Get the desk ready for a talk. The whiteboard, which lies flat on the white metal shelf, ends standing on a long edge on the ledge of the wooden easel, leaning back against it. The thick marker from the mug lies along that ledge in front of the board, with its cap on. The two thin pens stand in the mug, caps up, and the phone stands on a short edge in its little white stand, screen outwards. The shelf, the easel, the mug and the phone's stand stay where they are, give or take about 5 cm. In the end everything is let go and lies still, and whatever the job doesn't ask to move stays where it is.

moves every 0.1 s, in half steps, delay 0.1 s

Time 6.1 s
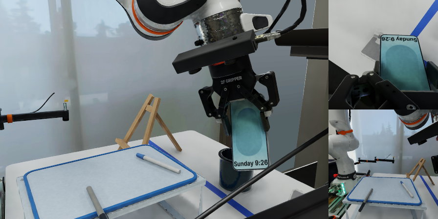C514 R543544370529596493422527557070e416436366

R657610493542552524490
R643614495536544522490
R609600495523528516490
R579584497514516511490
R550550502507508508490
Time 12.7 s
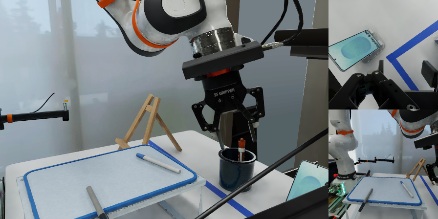C514 R535550375529593479406531510059e414435368

R357450544443416498477
R356454541438416501487
R355468540435422504483
R355478537437428505493
R370500534445442504495
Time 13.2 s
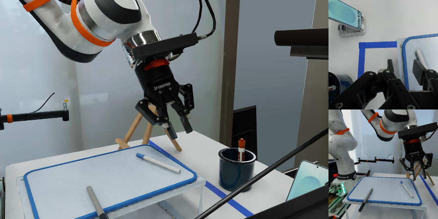C514 R506548384542583463417519447032e392431361

R385518531455454502500
R426528522472472500500
R458534517484484500500
R492514514495496496500
R510498513
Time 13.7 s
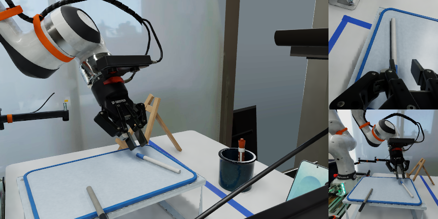C514 R485556387549575456434498425030e383432359

R521488519503504493500
R522484520505504494500
R522484520505504494500
R522484520505504494500
R522484520505504494500
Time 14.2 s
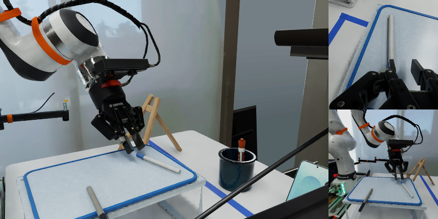C514 R485557387549575455435497424030e383432359

R519488515504504495500
R512494510
R505500504
hold
R498502499
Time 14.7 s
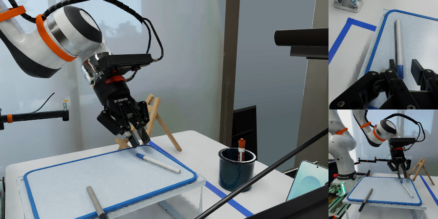C514 R487555390550574456433501425030e384432360

hold
hold
hold
hold
hold
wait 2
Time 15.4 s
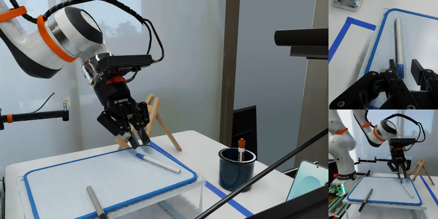C514 R487556390550575456433501426030e385432360

R500498497
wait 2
R504510498
R507522498501498498500
R507534498
R507544498
R506548502
R505550504504496501500
R506538505
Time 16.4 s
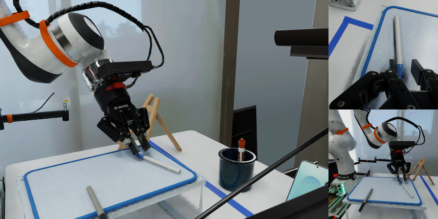C514 R487560389550574455433500426030e388431362

R506526505
R503514505503496500470
R501506506502496501470
R501504506503498500472
R499504504503498500483
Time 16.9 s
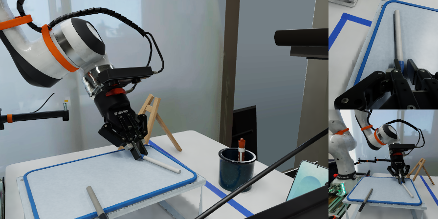C514 R487562389550574455433499426013e390431364

R500504503503498500489
R500504503503498500490
R502486504503498503490
R503466505
R525446520517498508490
R548428533527496514490
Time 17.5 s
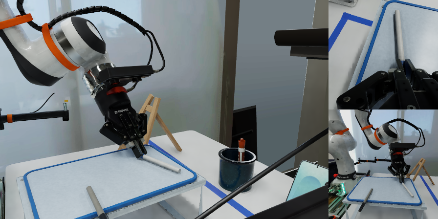C514 R487561389548575455432500426010e390431363

R581422552545494524490
R607424568562492532490
R617436574571494537490
R594458555553494527490
R595470554551494529490
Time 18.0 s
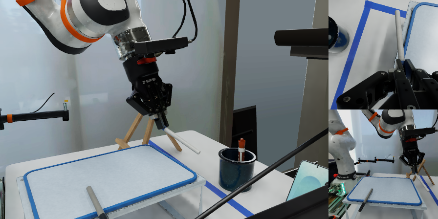C514 R503545400532594487430514429010e390432358

R572490548536494522490
R583488554543494530490
R573492543534494525490
R586486546540496533490
R575488537533496526490
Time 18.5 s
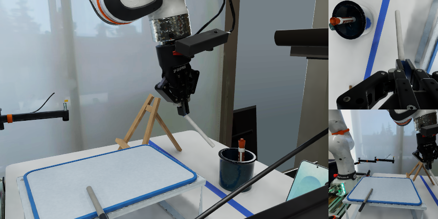C514 R514542409514598516427521435010e402432361

R598486548540496533490
R581494537530494524490
R605492548539494531490
R617506556540494533490
R633518561542494534490
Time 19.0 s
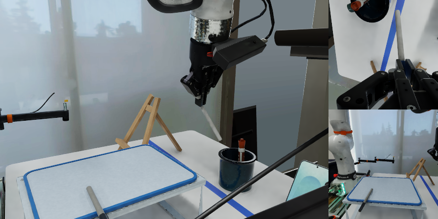C514 R524537418497591541423524441010e416436372

R621540541525496523490
R597560527510496516490
R563552515501494508490
R538530507499494504490
R525508497
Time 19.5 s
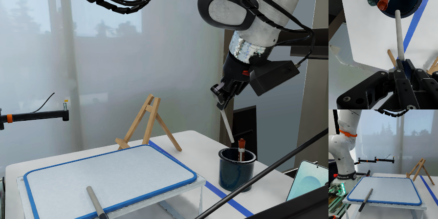C514 R539544427484582555420522444010e437448385

R517496488
R514494486
R513498484
R508502486
R506506492
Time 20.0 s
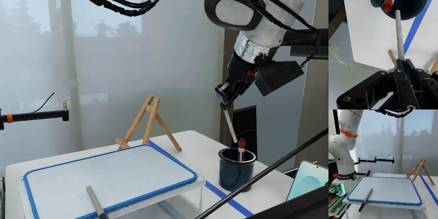C514 R541543426484582555420522444010e439449385

R501508498
R500506503
hold
hold
hold
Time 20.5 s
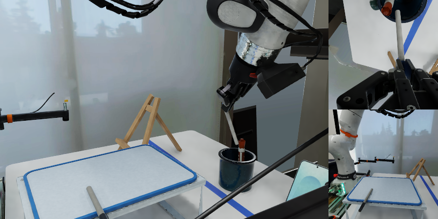C514 R542544426483582554421522443010e440450385

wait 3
R497474495497502500490
R495450491493502502490
R496444489492502504490
R496444489491504505490
R496474492495504503490
R497506497497504503490
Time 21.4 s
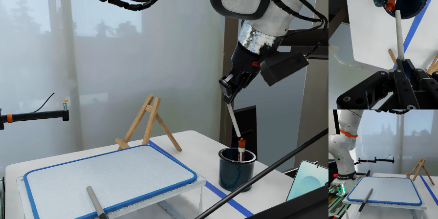C514 R543537426483583553421521442010e439450385

R493518497
R493518497
R495514496
R495508496
R495506496
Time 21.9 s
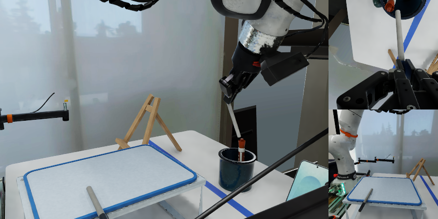C514 R543538425483583553421520442010e440450385

R497504497
R496502499
hold
hold
hold
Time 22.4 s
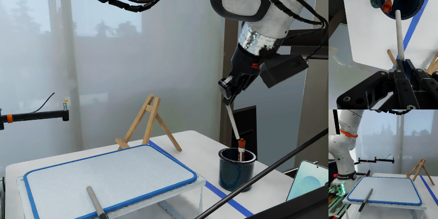C514 R542539425482583553420519443010e440450385

hold
hold
hold
R498496499
hold
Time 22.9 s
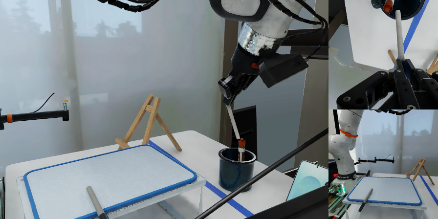C514 R542539425483583553420519443010e439450385

hold
hold
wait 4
R503518503503502497490
R505536507505502497490
R502554507505502497490
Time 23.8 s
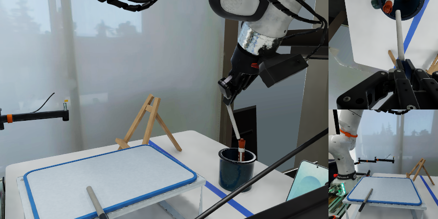C514 R542540425484583553420520444010e439450385

R502562507507500498490
R505572507507498498490
R509580505507498498490
R512592504505496497490
R513602503505496497490
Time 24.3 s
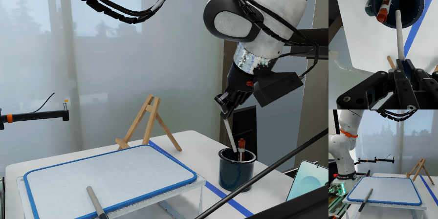C514 R541550425484583554419520445010e441451386

R515600504505496497490
R515594504505498497490
R517576504504498495490
R520560504504496495490
R520536504504496495490
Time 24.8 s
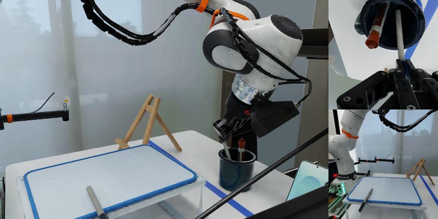C514 R541566426484583554419520445010e445456388

R520520504505496497490
R516508503503496497514
R511502499501496498514e511506493
R511502499501496498514e511506493
R511502499500496497506
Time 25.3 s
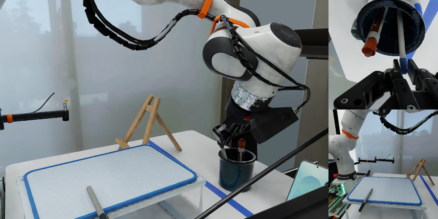C514 R541569426483583553419519445021e447457388

R511500496
R511498499
R510498500
R508498499
R508500499
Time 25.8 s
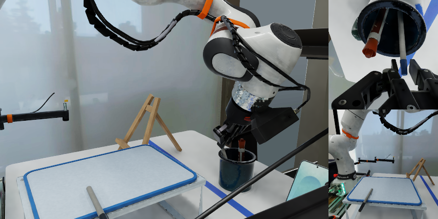C514 R541569426484583553419520444024e447457388

R507500498
R504502498
R501504498
R500506500
R500506500
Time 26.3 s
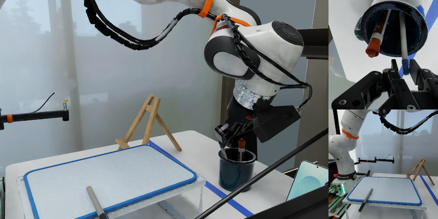C514 R542569425484583553420521444024e447457388

R500506500
R500504500
hold
hold
hold
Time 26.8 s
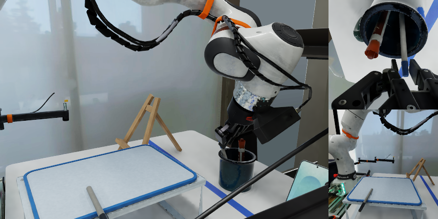C514 R542570425484583553420520443024e447458388

hold
hold
hold
hold
hold
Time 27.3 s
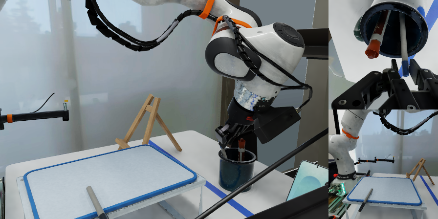C514 R542569425484583553420520443024e447458387

R491482492499500502500
R483464483497500503500
R472440465
R462420451
R441414424500502500500
R417416402
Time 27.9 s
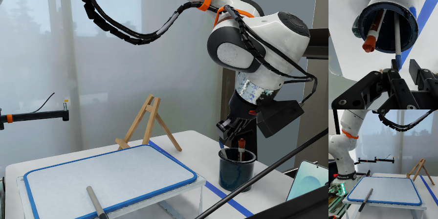C514 R541562419482584551421519441024e444454384

R391430381500504500500
R374440370500504500500
R363450367497508503500
R358458367496510505500
R357464372493510505500
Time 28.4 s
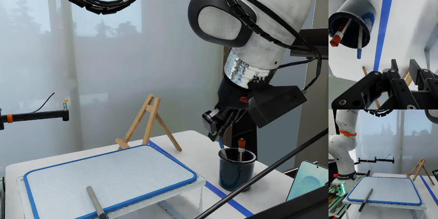C514 R526552392482586548419515443024e431442374

R357468375493512505500
R360474377491514505500
R363478380491514505500
R368484380492514504506
R368488383490516502506
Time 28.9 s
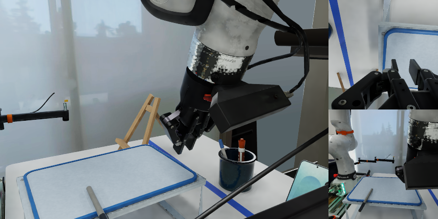C514 R504548363480589541416506446025e414435361

R371498386492514501500
R374506388493512499500e381490447
R389522402495510496500e402494459
R401538412495508493500
R430548444498504496500
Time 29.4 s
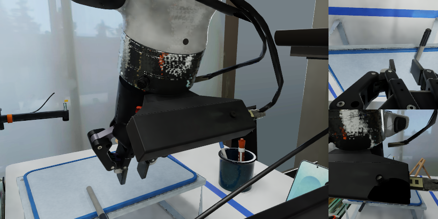C514 R483550337479591536412499452030e401432353

R453554470500502497500
R477542494
R491532505
R498522509
R500518510
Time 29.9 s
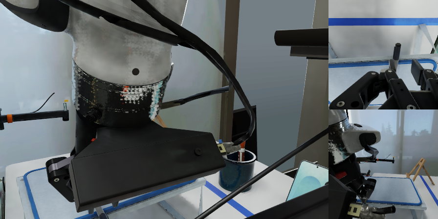C514 R477555331479591536412498453030e399432352

R500516510
R500514510
R498512512
R498508512
R500502510
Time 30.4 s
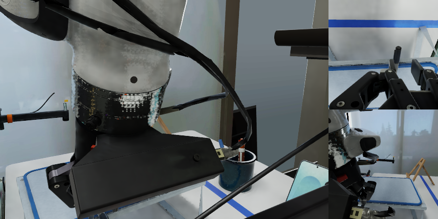C514 R477557332480591536412499453030e399432352

R501498508
R502494504
R500494503
R500494503
R499496502
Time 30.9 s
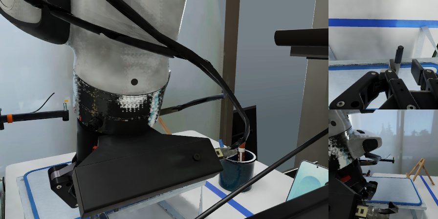C514 R477557333480591536412500452030e398432352

hold
hold
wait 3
R504514501
R507526503501500498500
R507536503
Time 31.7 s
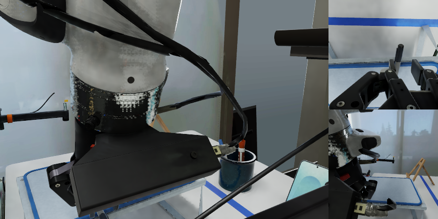C514 R477557333481591537412501453030e398432351

R507544501
R507544495
R506544492
R506534492
R506524492
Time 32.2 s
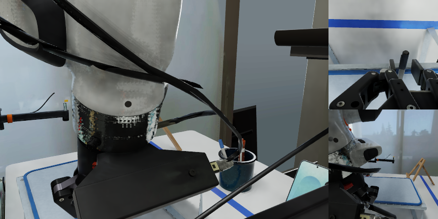C514 R478562334482591537412502453030e401433352

R503512490497498503469
R500502490497498503469
R500498490497498503472
R502498488497498503483
R502498488497498503488
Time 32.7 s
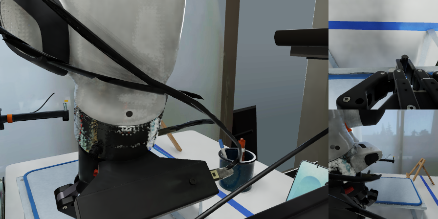C514 R478564334482591537412501453011e403433353

R502498488497498503488
R502476491496498505488
R502454494493498505490
R519428515491498498490
R534406540488498493490
R561396575482498481490
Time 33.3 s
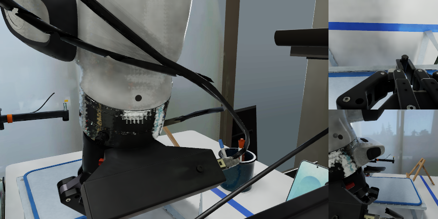C514 R481558335482593533413501451011e399433352

R579394597475498470490e391504476
R593402611470496461490e403504481
R601412620465496454490
R604432623461494453490
R609446619455494454490
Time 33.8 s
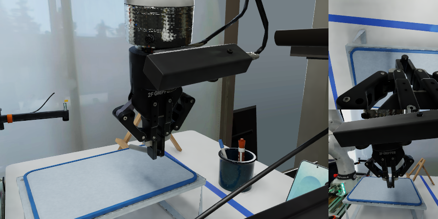C514 R500541354504599515417511446011e388432352

R615458619452494454490
R622466619451494453490
R628478621451494455490
R633488622450494457490
R639498620450496460490
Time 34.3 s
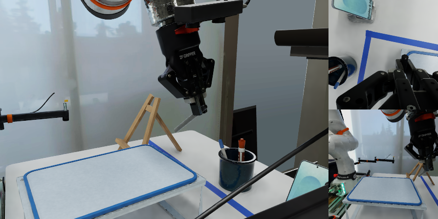C514 R519532376532594488425518436011e390432358

R645506620450498463490
R648520622454500465490
R651530625457502468490
R643546615464504471490
R635556609470504476490
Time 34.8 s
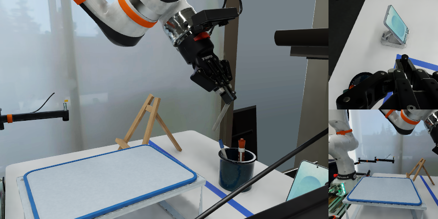C514 R540533400554576464433514427011e410434372

R606564583483504486490
R579564558492504494490
R553544530497504495490
R534520512498506496490
R522504505498504496490
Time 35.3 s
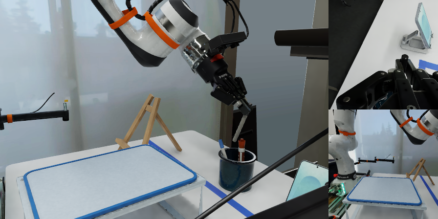C514 R554544413558570459434511426011e428442382

R514498501498504496490
R511500499498504496490
R510502498498504496490
R508504499
R506506502
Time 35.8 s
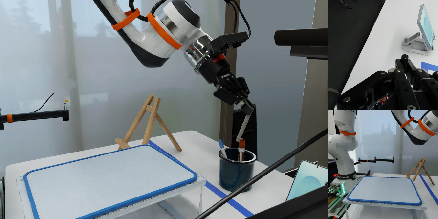C514 R556543413559569458433512426011e430443383

R503504503
hold
hold
hold
hold
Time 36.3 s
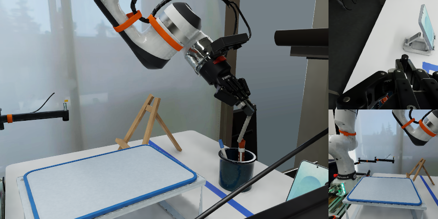C514 R556543414559568457433512427011e430444384

hold
hold
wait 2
R505516504
R512530504500498497490
R512554504
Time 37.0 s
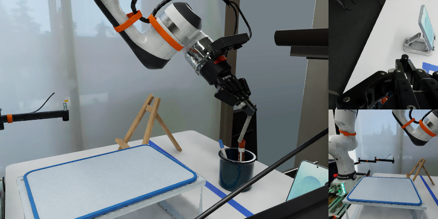C514 R557544413559568457433512427011e431444384

R512574507
R511592509
R510600510
R511596509
R514588508
